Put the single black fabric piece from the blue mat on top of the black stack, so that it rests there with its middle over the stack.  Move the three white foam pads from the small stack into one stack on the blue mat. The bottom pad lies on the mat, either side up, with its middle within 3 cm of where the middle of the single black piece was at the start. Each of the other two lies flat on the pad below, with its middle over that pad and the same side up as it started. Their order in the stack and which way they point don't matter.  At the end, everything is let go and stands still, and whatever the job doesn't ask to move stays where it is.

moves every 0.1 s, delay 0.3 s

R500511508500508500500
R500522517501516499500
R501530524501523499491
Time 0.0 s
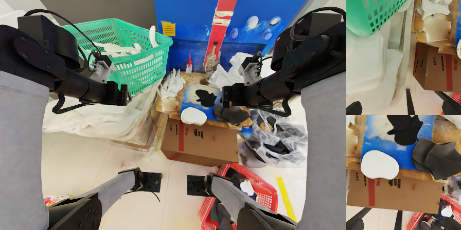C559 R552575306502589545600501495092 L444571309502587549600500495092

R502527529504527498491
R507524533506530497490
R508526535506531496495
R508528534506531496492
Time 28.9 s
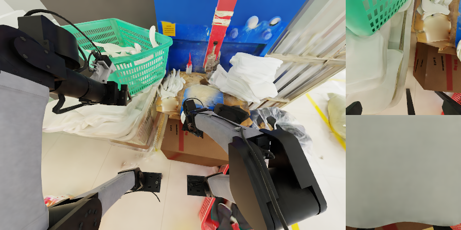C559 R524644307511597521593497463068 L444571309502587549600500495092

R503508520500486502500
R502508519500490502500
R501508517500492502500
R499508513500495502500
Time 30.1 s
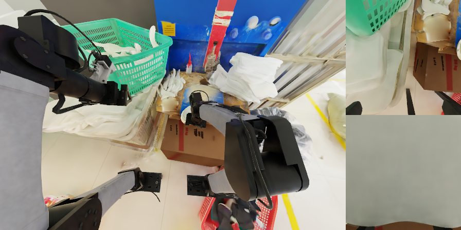C559 R528644318507597523598497483068 L444571309502587549600500495092

R499509506
R499509506
R499508506
R499504505
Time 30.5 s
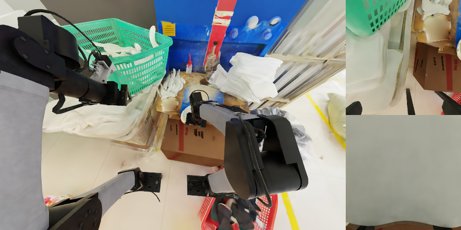C559 R528644318506597523599497483068 L444571309502587549600500495092

R499501504
R499500503
R499500503
R499500503
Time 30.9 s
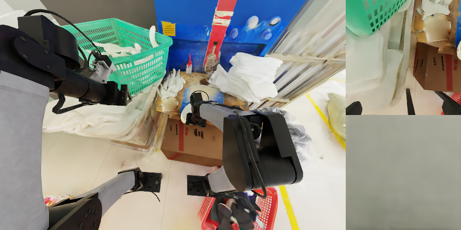C559 R528646319505598521599499484068 L444571309502587549600500495092

R499501502
R499501502
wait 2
R498496497
R497492493
R494492484
R491493478
R492494476
R492498472
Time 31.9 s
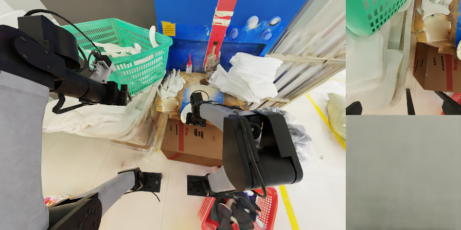C559 R528646320504597522599499484068 L444571309502587549600500495092

R493501472497502499500
R495502472497502499500
R497500476497502499500
R500502480498502498500
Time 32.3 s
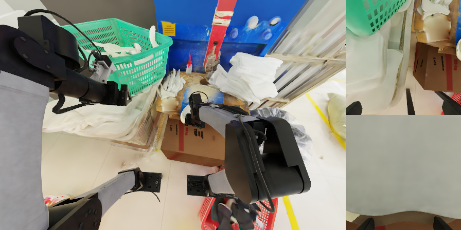C559 R525645317503597525599500485068 L444571309502587549600500495092

R501504483498502498500
R501506483498502498500
R501508483498502498500
R501508483498502498500
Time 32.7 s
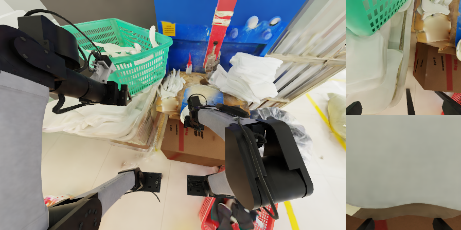C559 R524646315503597524599501485068 L444571309502587549600500495092

R501506483497502498500
R501504484497501498500
R501503484497501498500
R502504483496501498500
